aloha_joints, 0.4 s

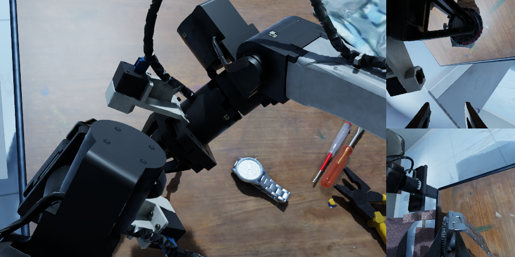R joints 33 107 78 -54 -51 -40, 235 75 122, -35 69 -63, 86 -3 -51, 13. L joints -33 39 41 -41 -18 102, 231 145 203, 79 -13 -60, -46 52 -72, 44. Camera 5 201 698, 42 -31 -85, -14 -95 28
[-0.569, 0.688, 0.716, -0.710, -0.316, 1.776, 0.47, 0.572, 1.870, 1.357, -0.935, -0.882, -0.693, 0.14]

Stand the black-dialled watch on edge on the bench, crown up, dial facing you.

[-0.435, 0.883, 0.909, -0.940, -0.157, 1.514, 0.47, 0.565, 1.883, 1.395, -0.986, -0.858, -0.732, 0.09]
